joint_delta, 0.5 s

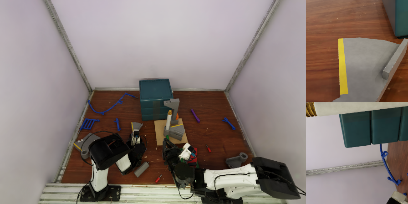R joints 82 73 25 40 63 103, 193 -23 208, 95 32 -7, -10 9 -99, 21. L joints -50 110 18 67 -55 -11, 308 162 33, 95 16 -27, 11 -98 -18, 42. Camera -110 35 874, 64 1 -77, 2 -100 0

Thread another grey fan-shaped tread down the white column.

R500500500500500500499 L497415497395500504458
